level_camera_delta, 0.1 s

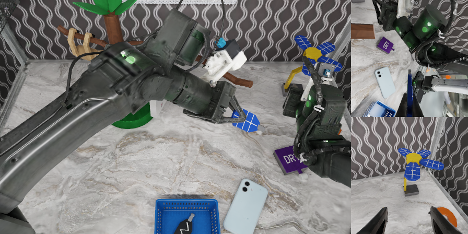R 345 528 451, 31 29 90, 95 -4 -32, 59. L 121 406 283, 83 56 -3, 43 -67 -60, 5. Camera 714, 1 82 57, 100 -1 0

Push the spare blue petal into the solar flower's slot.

R505487513508507501501 L500500500500500500495
